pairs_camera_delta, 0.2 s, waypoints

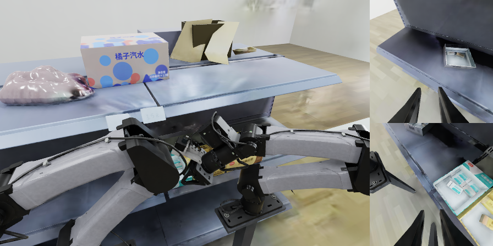R 3 170 654, -69 54 48, 22 -48 85, 31. L -444 215 472, -65 22 73, 63 -38 67, 33. Camera 583, 0 -85 -52

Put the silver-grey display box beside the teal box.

R: position x=-4 y=-23 z=+1 rotation rx=+3.0 ry=+1.5 rz=+4.4 grip=+1 | L: position x=-21 y=+7 z=+33 rotation rx=+3.5 ry=+0.1 rz=+2.6 grip=-1
